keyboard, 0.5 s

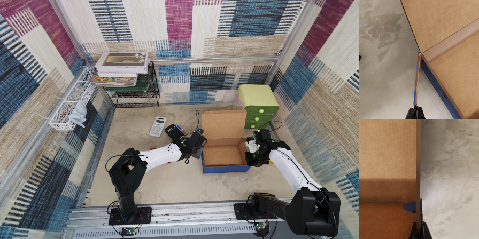R 357 791 334, -1 99 16, 100 1 4, 5. L 70 790 421, 28 82 51, 87 1 -50, 2. Camera 883, -2 78 63, 100 3 0

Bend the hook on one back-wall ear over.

R> d1 x5 L> a3 f3 w5 i1 q20 x2
